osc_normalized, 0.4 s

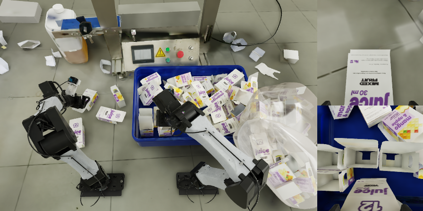R 232 -76 200, 42 9 -90, 3 -100 -8, 64. L 416 371 86, 66 -24 -72, -33 -94 1, 79. Camera -87 -17 875, 49 -3 -87, -2 -100 2

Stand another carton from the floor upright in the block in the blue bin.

[0.110, 0.080, -0.083, 0.054, 0.006, 0.034, -0.30, 0.000, 0.000, 0.000, 0.000, 0.000, 0.000, -0.69]
